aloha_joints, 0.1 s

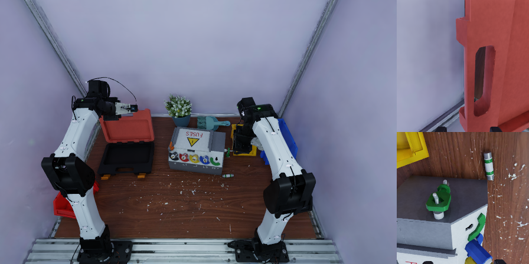R joints 11 102 109 -86 -6 109, 342 -222 226, 16 14 -98, -98 15 -14, 45. L joints 2 117 122 -53 0 90, 539 321 259, 68 2 -73, -73 -3 -68, 33. Camera -117 -69 877, 64 1 -77, 0 -100 -1
[0.027, 2.043, 2.135, -0.924, -0.004, 1.568, 0.36, 0.186, 1.782, 1.898, -1.501, -0.104, 1.899, 0.50]

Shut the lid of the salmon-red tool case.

[0.029, 2.065, 2.158, -0.921, -0.005, 1.573, 0.36, 0.188, 1.788, 1.898, -1.500, -0.101, 1.901, 0.51]
